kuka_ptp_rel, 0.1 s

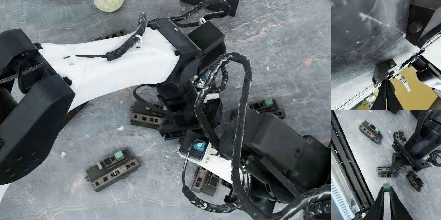R joints 60 59 46 -52 4 -10, 126 -101 133, 27 34 -90, 92 -37 14, 13. L joints -50 129 93 -57 44 -37, 181 -86 40, -54 -44 -72, -3 -84 53, 0. Camera -5 -1 701, 37 -1 -93, 0 -100 1

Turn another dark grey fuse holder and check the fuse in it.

R: PTP_REL {A1 0.28, A2 0.79, A3 -1.97, A4 2.30, A5 0.36, A6 0.27}
R: GRIP(5.2)
